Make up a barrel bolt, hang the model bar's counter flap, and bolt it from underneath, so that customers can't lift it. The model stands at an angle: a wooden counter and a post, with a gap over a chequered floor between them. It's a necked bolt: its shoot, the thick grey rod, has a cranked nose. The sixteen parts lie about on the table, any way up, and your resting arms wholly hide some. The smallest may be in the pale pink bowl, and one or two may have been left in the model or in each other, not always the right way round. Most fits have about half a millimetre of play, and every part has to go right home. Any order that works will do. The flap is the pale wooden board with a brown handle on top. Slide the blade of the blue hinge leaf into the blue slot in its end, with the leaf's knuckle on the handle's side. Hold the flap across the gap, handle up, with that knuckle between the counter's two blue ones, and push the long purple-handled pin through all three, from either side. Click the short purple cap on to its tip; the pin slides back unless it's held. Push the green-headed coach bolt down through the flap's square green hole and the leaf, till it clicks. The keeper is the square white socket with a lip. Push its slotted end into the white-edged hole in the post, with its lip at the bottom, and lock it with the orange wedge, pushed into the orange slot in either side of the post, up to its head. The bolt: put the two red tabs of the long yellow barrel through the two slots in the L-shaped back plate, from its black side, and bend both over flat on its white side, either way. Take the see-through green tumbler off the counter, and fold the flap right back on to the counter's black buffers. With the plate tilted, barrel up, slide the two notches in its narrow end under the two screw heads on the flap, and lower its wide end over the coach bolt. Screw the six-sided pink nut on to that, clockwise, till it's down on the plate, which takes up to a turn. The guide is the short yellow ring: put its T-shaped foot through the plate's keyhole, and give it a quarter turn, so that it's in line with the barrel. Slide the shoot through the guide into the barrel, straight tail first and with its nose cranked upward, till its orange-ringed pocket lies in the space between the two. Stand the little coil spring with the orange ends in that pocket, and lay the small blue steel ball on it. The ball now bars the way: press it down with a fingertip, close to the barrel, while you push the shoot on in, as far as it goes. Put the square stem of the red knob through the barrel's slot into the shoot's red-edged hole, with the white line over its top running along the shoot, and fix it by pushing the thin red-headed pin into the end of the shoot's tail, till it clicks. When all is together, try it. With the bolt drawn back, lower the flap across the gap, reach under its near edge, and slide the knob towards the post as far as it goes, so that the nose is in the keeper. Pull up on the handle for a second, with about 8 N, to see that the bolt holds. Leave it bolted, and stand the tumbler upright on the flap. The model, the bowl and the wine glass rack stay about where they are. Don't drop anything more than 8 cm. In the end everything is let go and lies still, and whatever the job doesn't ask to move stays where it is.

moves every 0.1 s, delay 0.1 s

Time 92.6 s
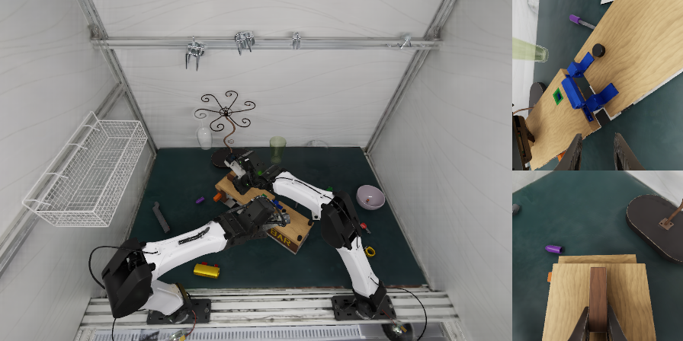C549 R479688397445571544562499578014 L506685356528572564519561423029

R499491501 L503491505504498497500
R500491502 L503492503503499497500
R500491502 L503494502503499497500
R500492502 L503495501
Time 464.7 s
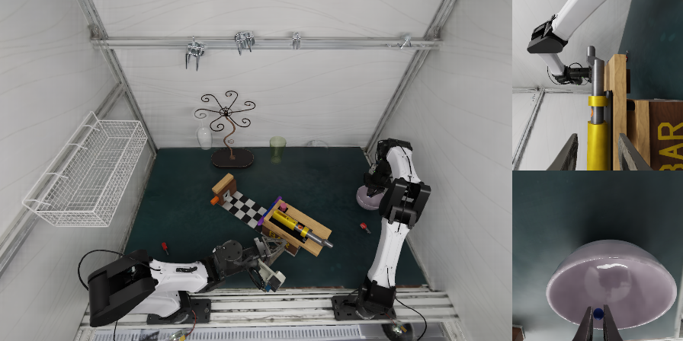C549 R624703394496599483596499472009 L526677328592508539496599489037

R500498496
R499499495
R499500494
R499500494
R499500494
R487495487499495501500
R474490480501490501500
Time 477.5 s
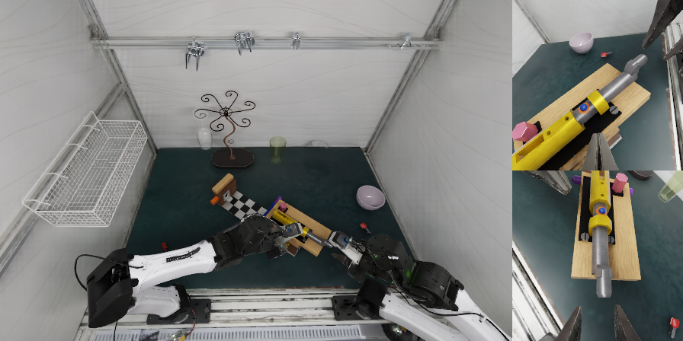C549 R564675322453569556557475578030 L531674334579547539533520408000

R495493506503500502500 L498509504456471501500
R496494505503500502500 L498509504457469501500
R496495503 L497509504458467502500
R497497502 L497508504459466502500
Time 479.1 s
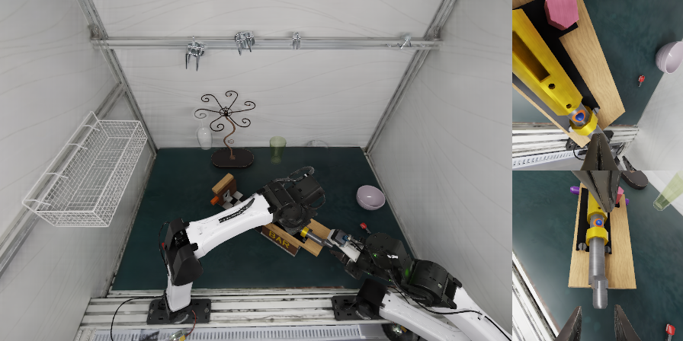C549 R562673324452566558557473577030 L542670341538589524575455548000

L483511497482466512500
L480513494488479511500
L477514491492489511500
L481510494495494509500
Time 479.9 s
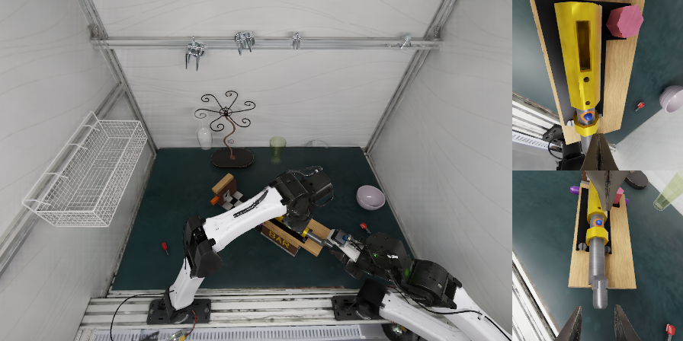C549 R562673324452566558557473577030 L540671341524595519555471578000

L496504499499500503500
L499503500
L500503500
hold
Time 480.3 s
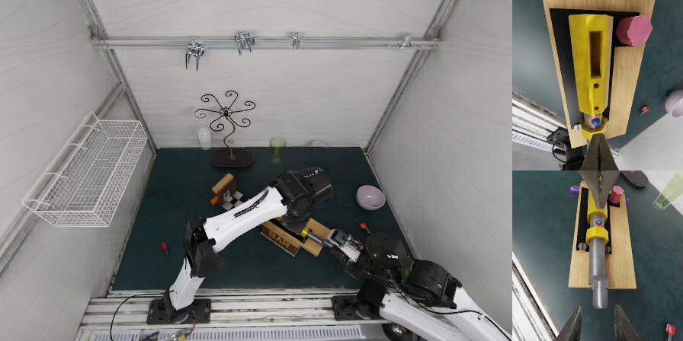C549 R562673324452566558557473577030 L538672340521596518556474579000

L502498501
L502498501
L502498501
hold
hold
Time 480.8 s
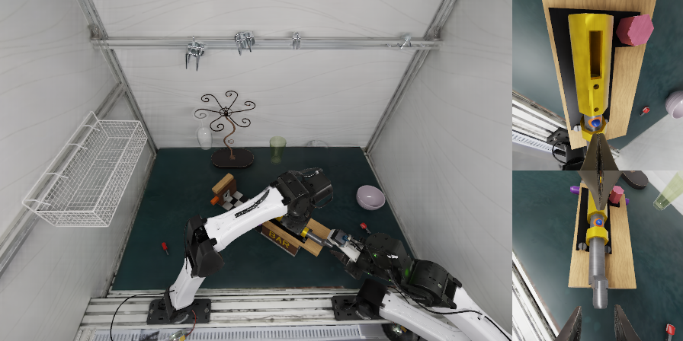C549 R562673324452566558557473577030 L538672340521596518556474579000

hold
hold
hold
R498504504498501500500
R496507508497501501500
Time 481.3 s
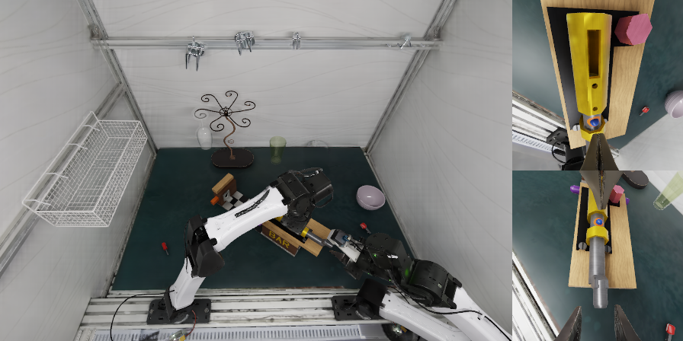C549 R563673324452566558557473577030 L538672341521596518556473579000

R493510510
R489508510
R488501507501497503500
R489498508502497504500
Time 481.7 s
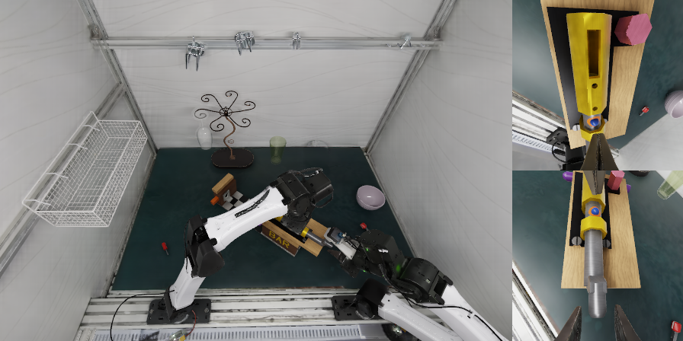C549 R562678326455570556559475577030 L538672341521596518556473579000

R490498508502498503500
R491499507502499503500
R492497504502498502500
R494495503502499503500
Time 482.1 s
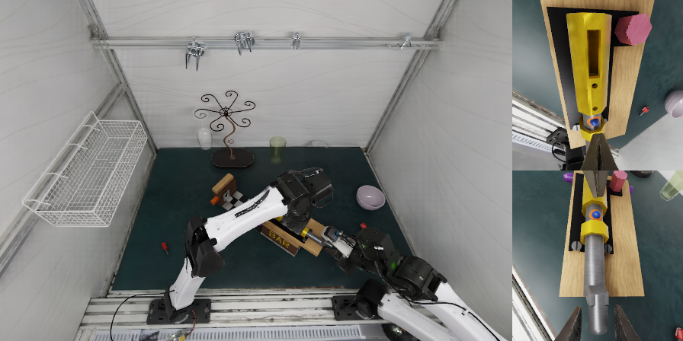C549 R561679328454569556558476578030 L538672341521596518556473579000

R495494503502499503500
R496495502502499502500
R496496502
R497497501
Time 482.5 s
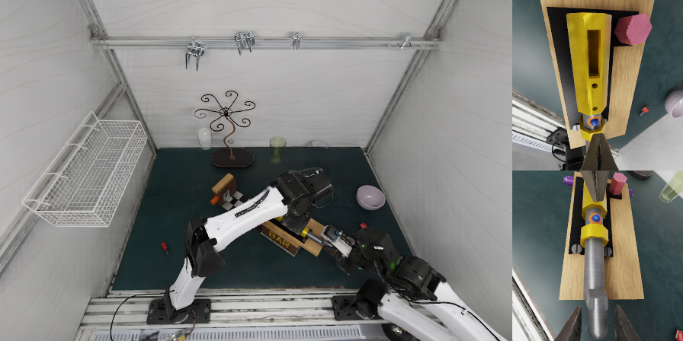C549 R560678328453568556558476577030 L538672341521596518556473579000

R498497501501499501494
R498499500501499501494
R499499500500499500488
R500500500500500500488
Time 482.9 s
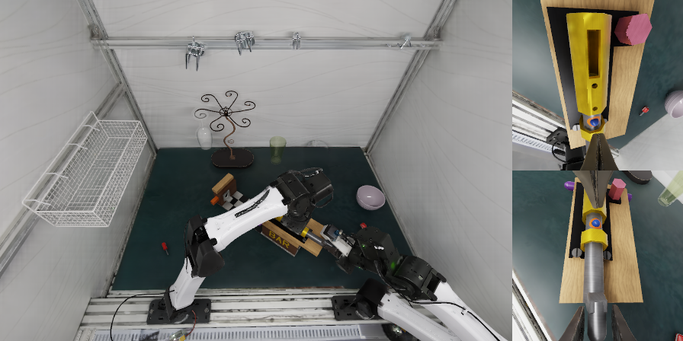C549 R559678329452567557558476578023 L538672341521596518556473579000

R500500500500500500489
R500500500500500500490
R500500500500500500494
R500500500500500500494
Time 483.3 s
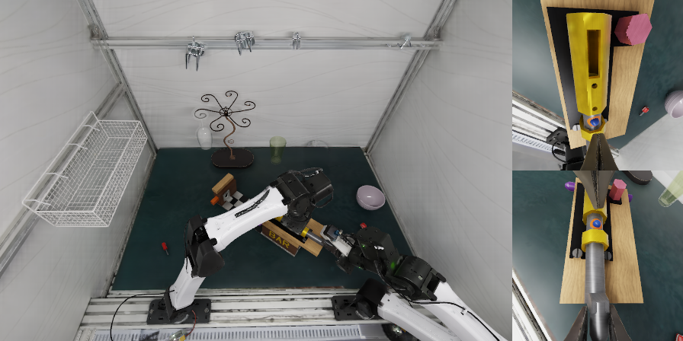C549 R559678329452567557558476578019 L538672341521596518556473579000

R499500501500500500494
R497500502501500499504
R495500503
R494500504
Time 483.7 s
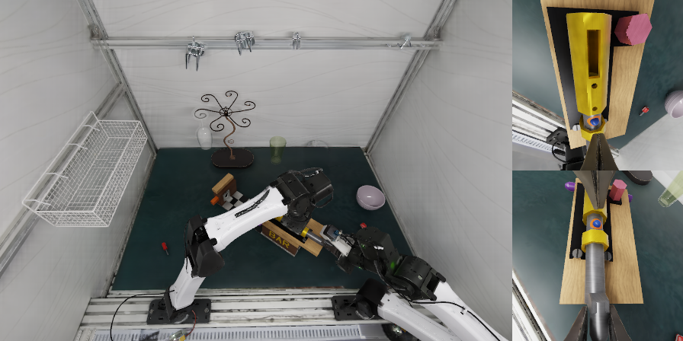C549 R559678329452567557558475578019 L538672341521596518556473579000

R494500504
R494500504501501500500
R496500503
R497500502
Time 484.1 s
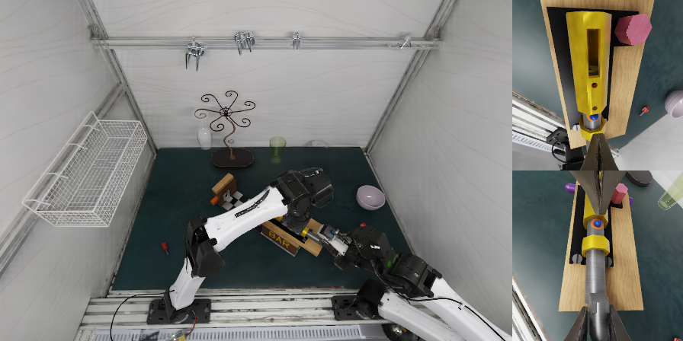C549 R557678330453567558557473578019 L538672341521596518556473579000

R498500502
hold
hold
hold
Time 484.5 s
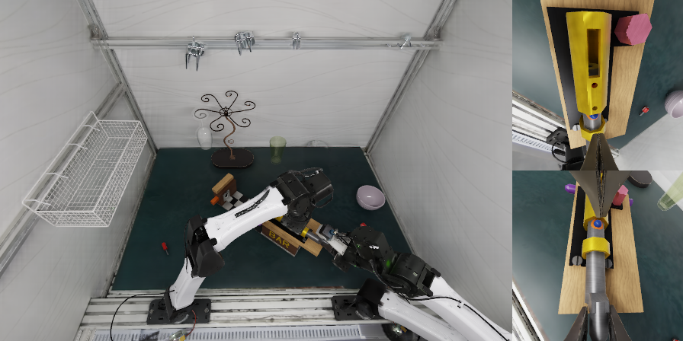C549 R557678330453567558557473578019 L538672341521596518556473579000

hold
hold
hold
hold
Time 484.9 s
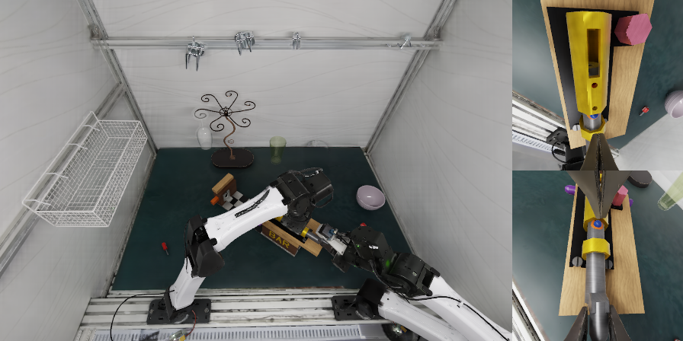C549 R557678330453567558557473577019 L538672341521596518556473579000

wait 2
L499504500
L499506501
L498509501
L498508500
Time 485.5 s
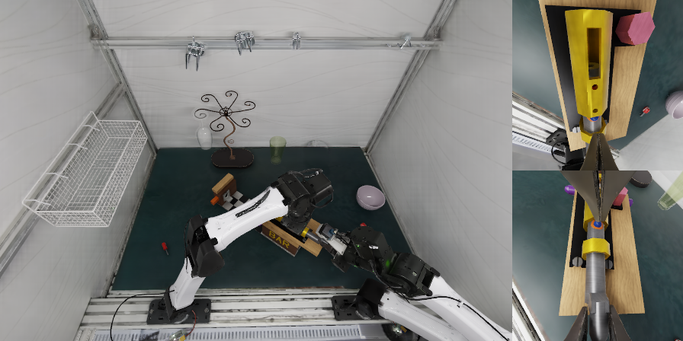C549 R557678330453567558558474577019 L539674341520596517556474579000

L498506499
L498503499
L498498499
L498493499
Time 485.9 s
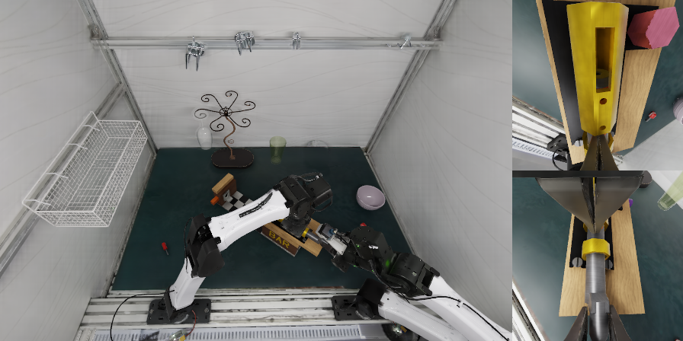C549 R557678330453566558558474577019 L539678341519597516557476579000

L498493499
L497494499
L497494499
L497494499
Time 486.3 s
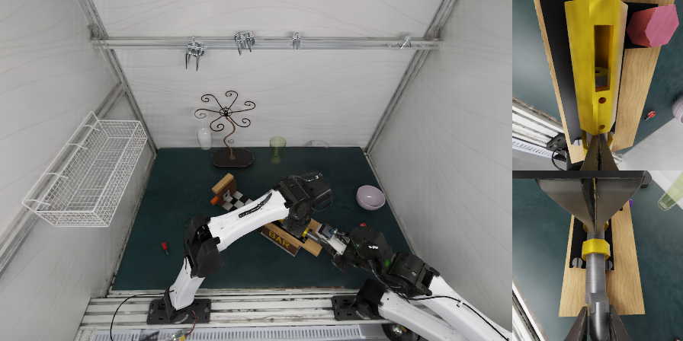C549 R557678330453566558558474577019 L539678340520597517556475579000

L497494499
L497494499
L497495500
L498496500
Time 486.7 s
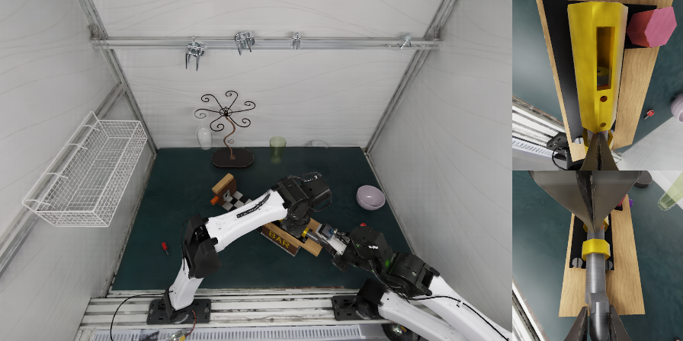C549 R557678330453566558558474577019 L539677340521596517556474578000

hold
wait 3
L499502501
L499503501
L499505501
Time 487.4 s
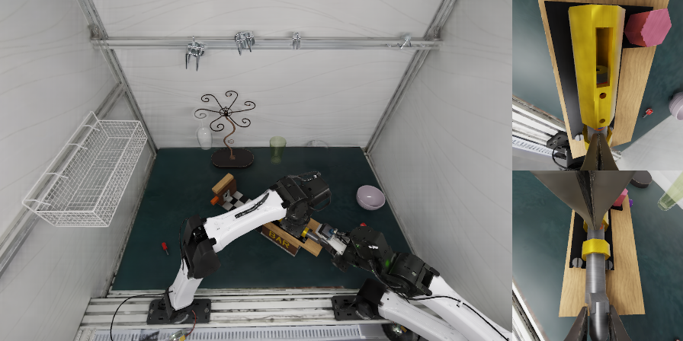C549 R557678330453566558558474577019 L538677340521596517556473578000

L500505502
L501504502
L502503503500499499500
L502501503
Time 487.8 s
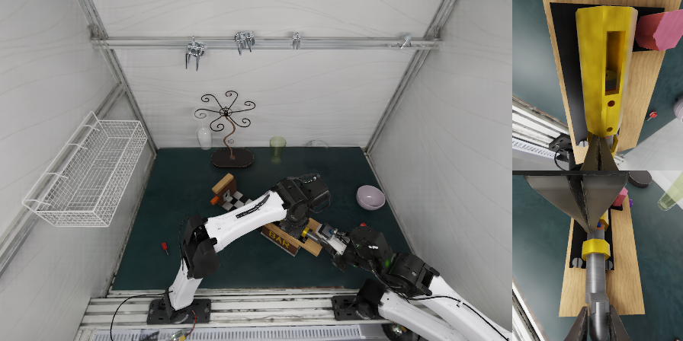C549 R556678330453566558558474577019 L538678340520597517557475578000

L502501503
R499500500 L502501503
R498500501 L502501503
R497500502 L502501503
R495500503 L502501503
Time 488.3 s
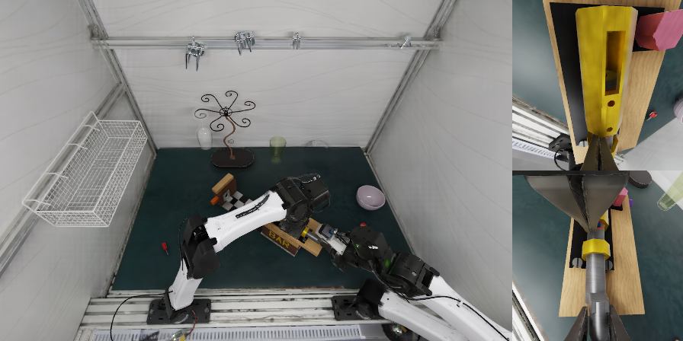C549 R556678330453566558557473577019 L538678340520597517557475578000

R494500504 L502501503
R493500505 L501501502
R493500505 L501501502
R493500505 L501501501
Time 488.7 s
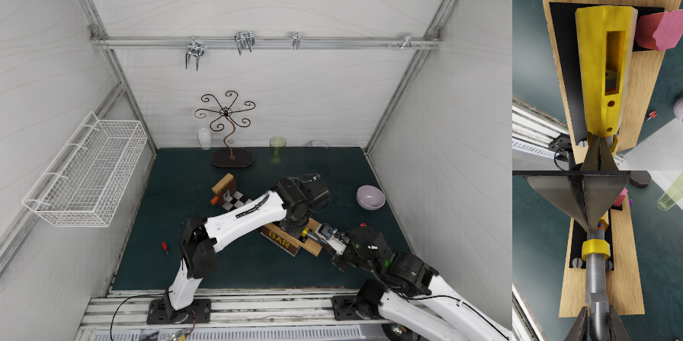C549 R556678330453566558558473577019 L538678340520596517557474578000

R495500504
R496500502
R497500502
R497500502 L500502500
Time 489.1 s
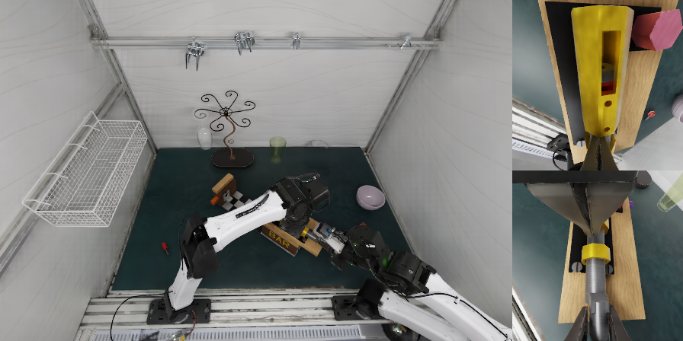C549 R555678331453566558558473577019 L538678340521596517556474579000

R498500501
R498500501
hold
hold
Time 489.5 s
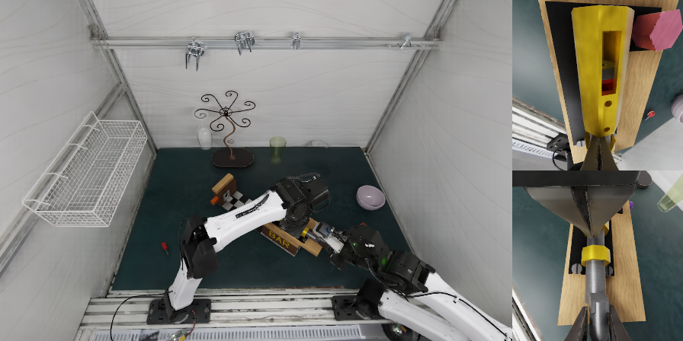C549 R555678331453566558558473577019 L538678340521596517556474579000

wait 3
L500497501
R501500499 L500494501
L498490504501499500500
L494488504
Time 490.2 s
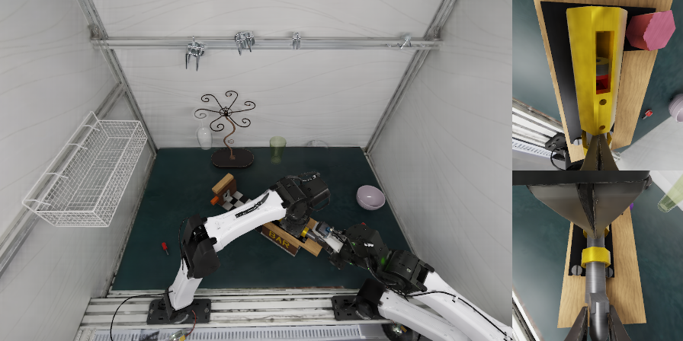C549 R554678332453566558558473577019 L539677341522596518555473579000

L485493507
L477497510
R499500501 L473501512499501503500
R496500503 L474501509499503502500
